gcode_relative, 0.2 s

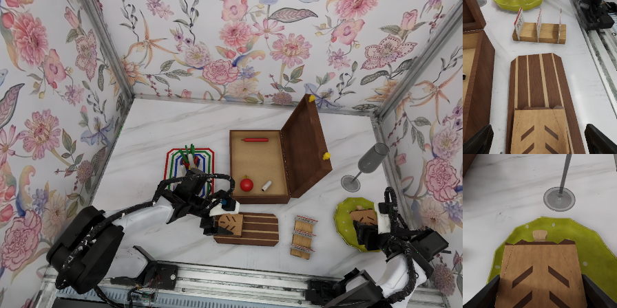R 205 -383 87, 76 14 -63, 18 -98 0, 72. L 179 53 87, -4 -83 -55, -100 5 -2, 89. Camera -101 41 899, 54 4 -84, 9 -100 2

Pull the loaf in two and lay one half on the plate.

T1 G91 G1 X0.4 Y-4.1 Z-9.4 A0.4 B-0.2 C-0.3 S69.8
T2 G91 G1 X-0.3 Y0.0 Z0.2 A0.0 B-0.1 C-0.1 S89.4
